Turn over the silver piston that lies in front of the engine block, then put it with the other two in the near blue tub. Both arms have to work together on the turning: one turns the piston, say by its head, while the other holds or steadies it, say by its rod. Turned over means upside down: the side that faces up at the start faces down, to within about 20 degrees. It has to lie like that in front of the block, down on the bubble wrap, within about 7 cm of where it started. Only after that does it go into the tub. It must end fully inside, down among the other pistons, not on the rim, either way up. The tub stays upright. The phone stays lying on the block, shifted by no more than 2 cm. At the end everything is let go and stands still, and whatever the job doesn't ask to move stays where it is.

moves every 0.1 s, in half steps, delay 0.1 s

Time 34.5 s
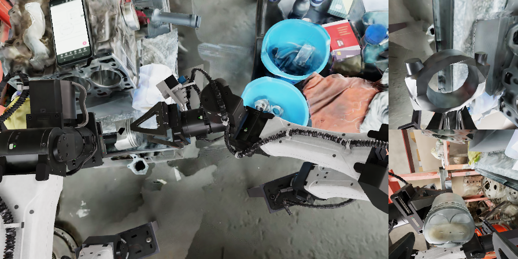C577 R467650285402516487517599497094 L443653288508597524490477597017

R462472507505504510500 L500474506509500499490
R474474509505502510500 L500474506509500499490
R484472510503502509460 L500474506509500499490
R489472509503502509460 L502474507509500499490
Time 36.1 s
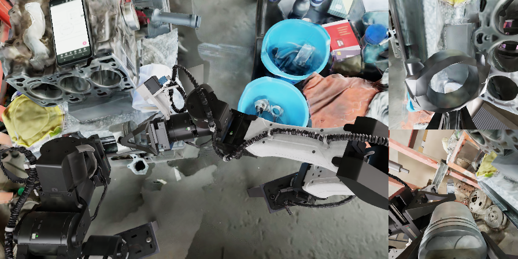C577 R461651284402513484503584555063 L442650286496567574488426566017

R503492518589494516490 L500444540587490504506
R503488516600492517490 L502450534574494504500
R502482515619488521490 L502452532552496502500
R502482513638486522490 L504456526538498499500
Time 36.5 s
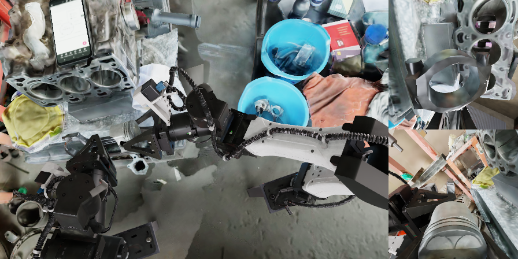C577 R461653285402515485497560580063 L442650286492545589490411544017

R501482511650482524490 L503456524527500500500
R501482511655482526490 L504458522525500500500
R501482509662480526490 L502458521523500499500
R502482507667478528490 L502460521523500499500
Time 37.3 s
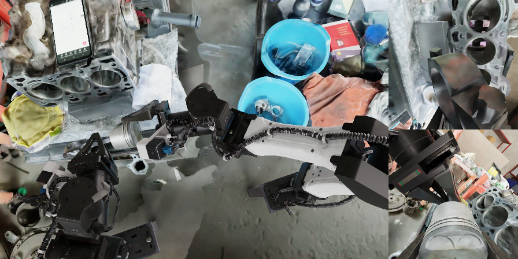C577 R460651290402516488480426564063 L442650287492541591489409540015

R501486496645476520490 L505484510499504497500
R502492494625478516490 L507496504482510503500
R503496490589480509490 L508502496456514505504
R503498490569484507490 L508508488434518502500
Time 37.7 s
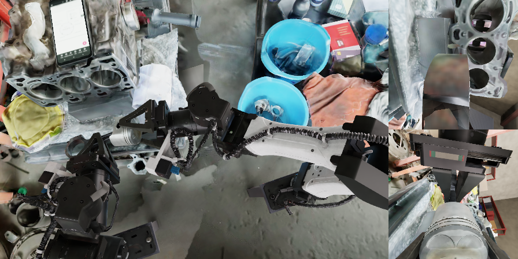C577 R460647291401513491485402516063 L443649287495546589482412544014

R504502489547486502490 L509510484422520501500
R504504489532488499490 L508506482423520499500
R506508489524488497490 L505504478423522499494
R506512489521490494490 L505504477421522498493
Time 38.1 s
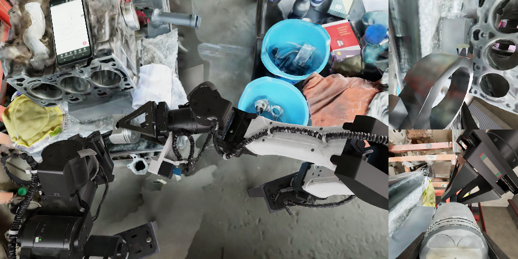C577 R460646291401511491488401503063 L443649288500573568480433571020

R506516489517490493490 L505504478425524499493
R504516487515490492490 L502506480431526499504
R506516487511490491490 L500504485449524501500
R506516489509492492490 L502500492466520502500
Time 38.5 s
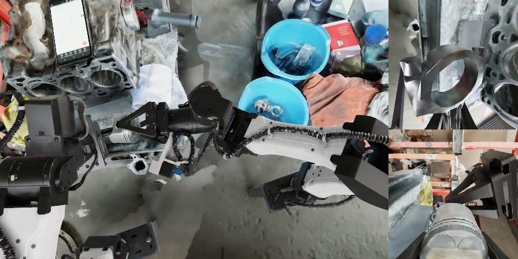C577 R460645291401511491489401497063 L443650290506593536484465592018

R505516491507492492490 L500500492481514500500
R505516491505494491490 L500500492489510501500
R504516493505494491490 L500500492494508500500
R504516493503494490490 L502498494494508500500
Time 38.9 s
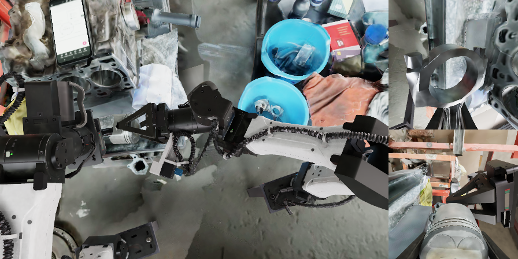C577 R460645291401511490490401495062 L443650290507595531487470594018

R504516493503494490490 L502498494494508500500
R504516493503494490490 L502498494494506498500
R504516495501496490490 L501498496494506498500
R504516495501496490490 L501498496494506498500
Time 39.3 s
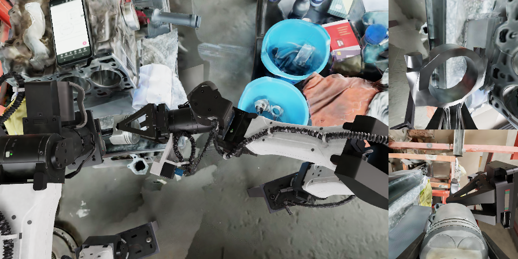C577 R460645290401511489490401494062 L443650290507595531487470595018

R504516495501496490490 L501498496494506500500
R504516495501496490490 L501498496496506501500
R504516495503496490490 L501498496496506499500
R503516497500496492490 L501498496496506499500
R503516497499498491490 L503498497496506499500
R503514499499498491490 L501498498496506499500
R503514497499498491490 L501498498496506499500
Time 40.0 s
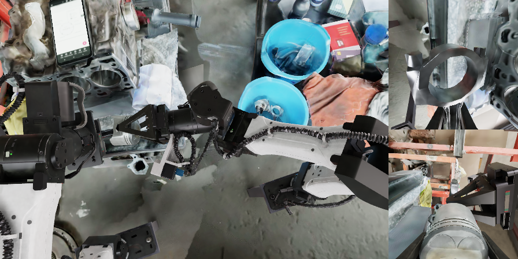C577 R460645290401511488490401493062 L443650289507595530487471595018

R503514499499498491490 L501498498496506499500
R503514499499498491490 L501498498496506499500
R503514499497498491490 L501498498496506499500
R503514499497498491490
R503514499497500491490
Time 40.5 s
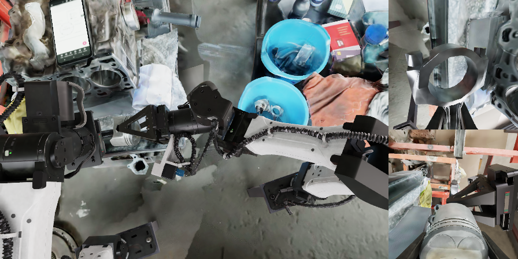C577 R460645289401511487490401492062 L443650289508595529489472595018

R503514499497500491490
R503514499497500491490
R504516501497500491490
R504516501497500491490
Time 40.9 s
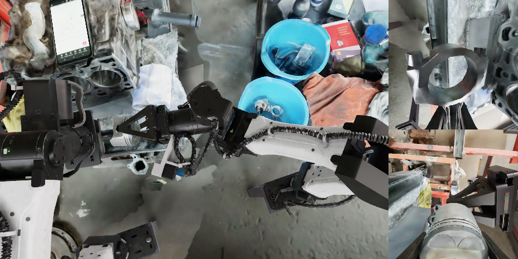C577 R460645289401511487490401492062 L443650289508596528490473596018

R504516501495500490490 L499500502500500500490
R502516501495500490490
R502516501495500490490
R502516501495500490490
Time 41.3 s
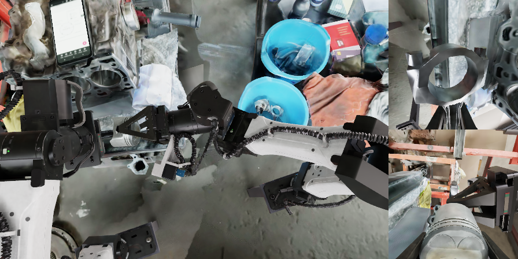C577 R460645289401511487490401491062 L443650289508596528490473596018

R502516501495500490490
R504516499495500490532
R505516497495500490532
R517516499494500492527
R529498501 L501500504
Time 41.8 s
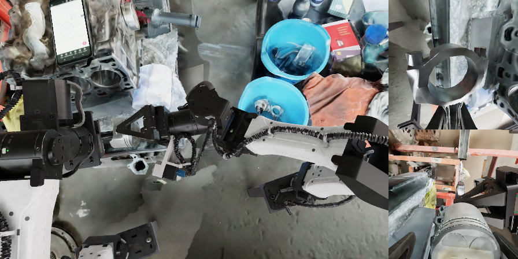C577 R460648289402516487485401493093 L443650289508596527490474596018

R549492505497502501500 L501500509504498501490
R567494508497502501500 L500500513506498500490
R562500509493510496500 L492514525508498500490
R552506508488514490500 L487526536511498499490
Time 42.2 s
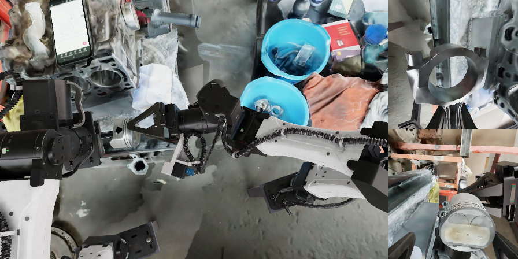C577 R468648291402518490483402494093 L443650289508596527491474596018

R534508504485520487500 L478552550513498500490
R524510510482526484500 L470576556511498499490
R515514511483526486500 L476574549509500499490
R512512508481528486494 L477572552511502499490
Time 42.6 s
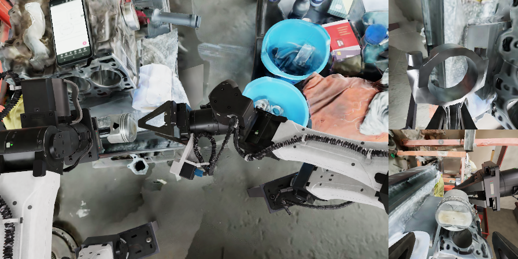C577 R472648291403524497476403499093 L439658293507596528489473596018

R510506507481528488494 L477570554513502498490
R510496507483526493500 L479566548513502498490
R509488511483530493500 L478574543509502499490
R507482513483530495500 L484570539509502499490
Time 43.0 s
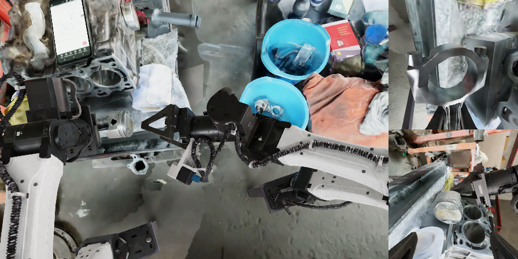C577 R474652291406534504467406508088 L435667298507595529489472595018

R505476512486526498500 L487560534509502499490
R502466513487528500495 L492556527509500499490
R502464513487528500495 L498550520507500498490
R501462511487526500500 L499548516507500498490
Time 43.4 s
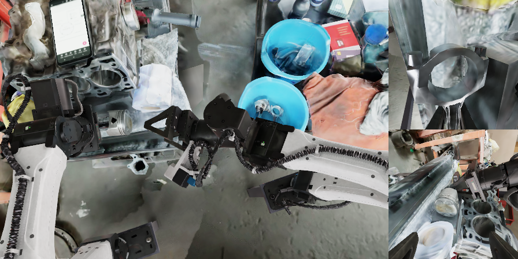C577 R476654291409540511462409516085 L433674300507595529490471595018

R500460513489524503500 L500544513
R498462512490522505500 L501540511
R498462508489520507500 L501536509503500497490
R496460507491518510500 L501536509
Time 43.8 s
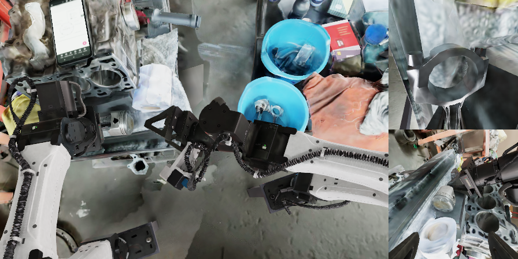C577 R476653291412546516458412523083 L433679302507595530490471595018

R496456507493516510500 L503534505
R492450506493514515500 L504532501
R488446505495512517500 L503532497501500496490
R488448505495510517500 L503528497
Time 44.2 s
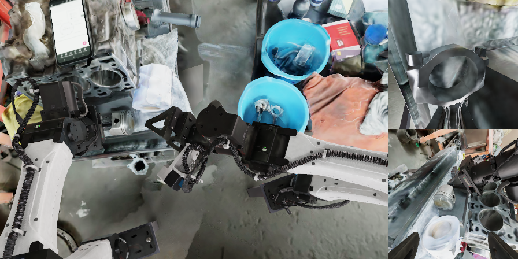C577 R477654290414548519457414527083 L433681302507595529490471595018

R490450505497508518500 L503526499
R491452508497508516500 L503522499
R492454506497506516500 L503522499
R490454505499506516500 L505522497
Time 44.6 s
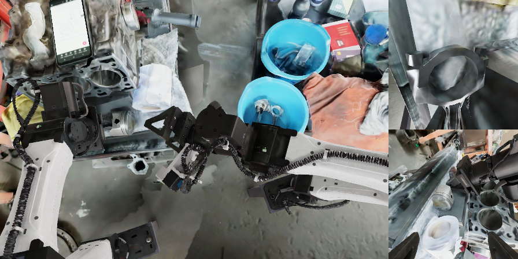C577 R477653290415548519458414528083 L433682302507595529490472595018

R489452507499506516500 L505522497
R489452507499506516500 L503522497
R489452507498506518500 L503520497
R489454507498506518500 L505520497
R490454505499506516500 L505520497
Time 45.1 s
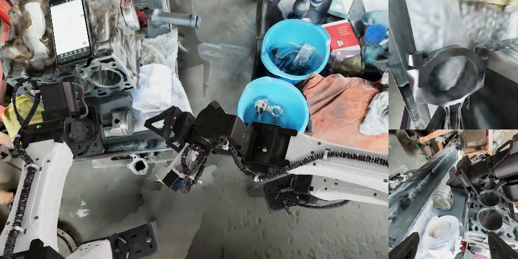C577 R477653290415549519457414528083 L433682302507595529491472595018

R490454505499506516500 L505520497
R490454505499506516500 L503520497
R490454505498506518500 L505520497
R490454505498506518500 L503516499
R490456505499504516500 L503514499
R489460507500504515500 L501514496
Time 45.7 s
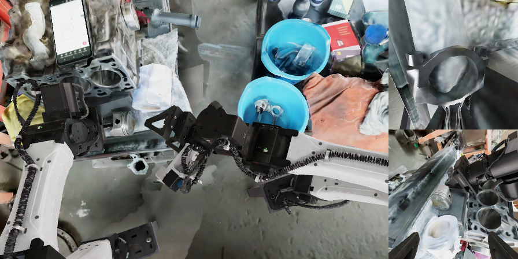C577 R477652290414548519459414530083 L433682302508595530490471595018

R489460507502504515500 L501516496
R490462505500504515500 L501514498
R490464505500504515500 L501514496
R490464505500504515500 L501514496
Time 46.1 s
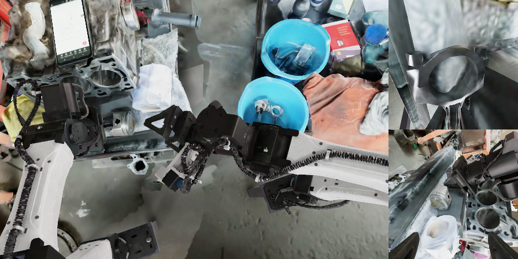C577 R477652290414547519459414530083 L433683302508595530490471595018

R490464505500504515500 L501514496
R492466506500504513500 L501514496
R490466505500504513500 L501514496
R490466505500504513500 L501514496
R490466505500504513500 L500512494
R492466506500504513500 L498510493
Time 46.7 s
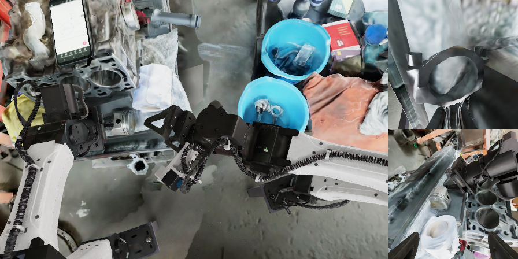C577 R476651290414547520459414530083 L434683303510594531490470595018

R492466506500504513500 L498510493
R492470504500502513500 L498510493
R492472504500502513500 L498510493
R492472504501502511500 L498510493
